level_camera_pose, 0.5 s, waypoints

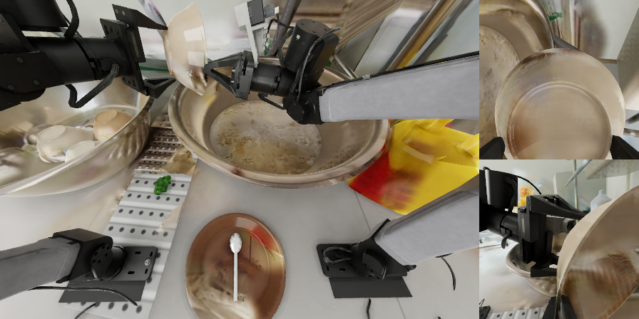R -60 138 343, -98 -13 12, 10 11 99, 4. L -164 128 378, 58 22 79, 13 -98 18, 92. Camera 462, 0 80 60, 100 -1 0
R485534336402487512510511599004 L459532345558522579513402518092

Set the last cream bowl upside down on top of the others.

R485535336402487512510511599000 L458531347558521579512402517092
